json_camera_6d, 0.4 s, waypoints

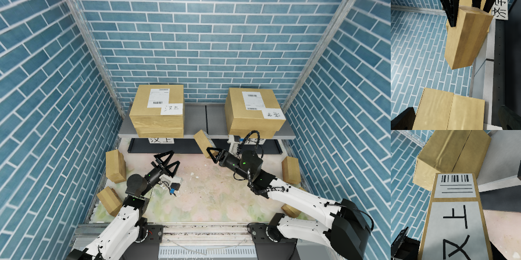R 75 93 721, -75 -42 50, 45 22 86, 60. L -92 126 703, 71 -63 32, 18 61 77, 91. Camera 881, 2 -64 -77
{"right": {"position": [0.075, 0.093, 0.721], "rotation": [0.477, -0.879, -0.022, 0.453, 0.224, 0.863], "gripper": 0.060}, "left": {"position": [-0.092, 0.126, 0.703], "rotation": [0.681, 0.489, -0.545, 0.183, 0.607, 0.773], "gripper": 0.091}}

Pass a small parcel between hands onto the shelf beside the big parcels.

{"right": {"position": [0.066, 0.013, 0.801], "rotation": [0.250, -0.918, -0.307, 0.905, 0.109, 0.411], "gripper": 0.019}, "left": {"position": [-0.185, 0.145, 0.733], "rotation": [0.768, -0.145, -0.624, 0.506, 0.734, 0.452], "gripper": 0.092}}
